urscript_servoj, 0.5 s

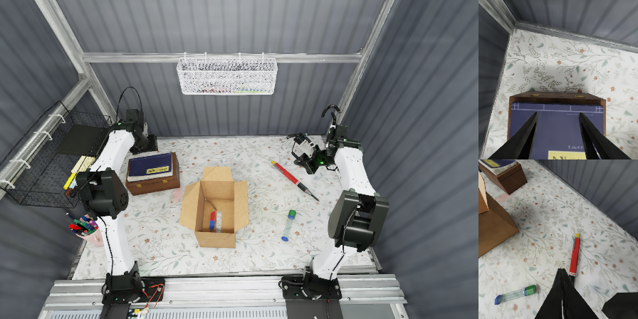R joints -13 100 89 -57 -39 -58, 407 -291 205, 43 56 -71, 79 -61 0, 0. L joints 1 126 120 -57 -5 -9, 535 347 154, 45 11 -88, 21 -98 -1, 56. Camera -128 -49 877, 64 -1 -77, -2 -100 0
servoj([-0.2283, 1.7405, 1.5526, -1.0018, -0.6865, -1.0077]) # right
rq_move(255) # right
servoj([0.0206, 2.1920, 2.0978, -0.9881, -0.0887, -0.1488]) # left
rq_move(98) # left

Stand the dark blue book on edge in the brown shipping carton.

servoj([0.0369, 2.2583, 2.1513, -0.9319, -0.0658, -0.1204]) # left
rq_move(97) # left
